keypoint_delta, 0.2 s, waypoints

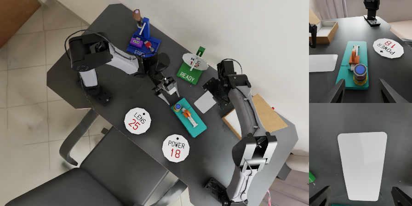R 285 906 213, -1 100 4, 64 4 -77, 92. L 82 862 188, 58 34 -74, -79 0 -62, 54. Camera 952, 0 98 19, 100 0 0

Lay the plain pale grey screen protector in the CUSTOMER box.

R498515502499504494504497487 L500500500496500497504500503
